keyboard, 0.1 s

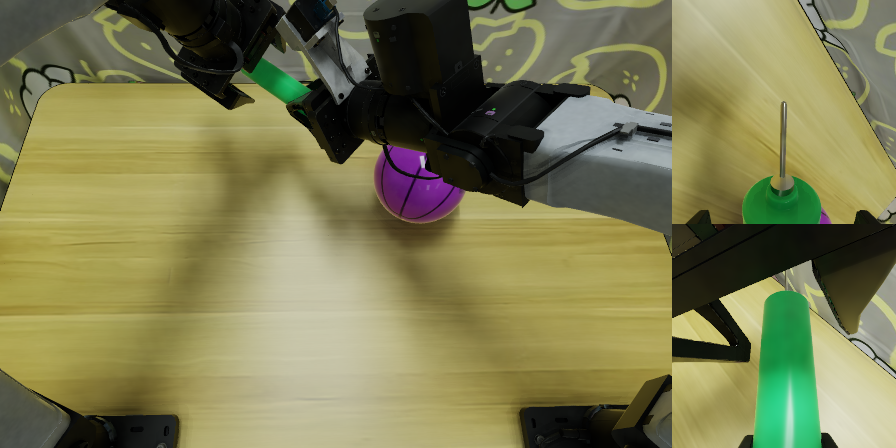R -27 367 312, -67 51 53, 62 0 78, 30. L -80 364 354, 29 89 36, 56 -46 69, 68. Camera 551, 2 92 39, 100 -3 0

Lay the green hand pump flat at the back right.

R> d6 r1 w2 q1 x13 L> a1 r3 s1 z27
